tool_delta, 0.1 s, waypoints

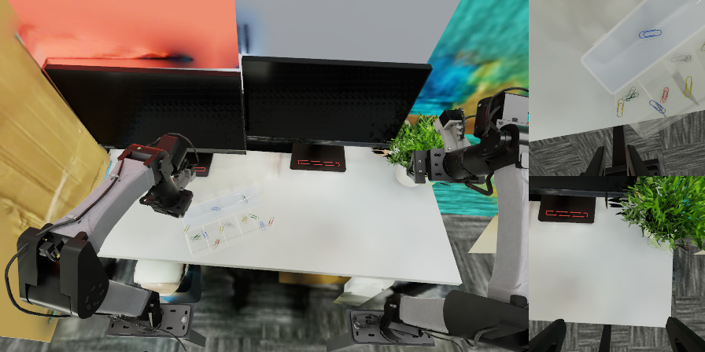R 385 517 373, 1 88 47, 100 -1 -2, 92. L -228 695 355, 2 100 4, 96 -1 -29, 20. Camera 838, 1 82 57, 100 -1 0

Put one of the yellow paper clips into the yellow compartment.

L495503511501494504499
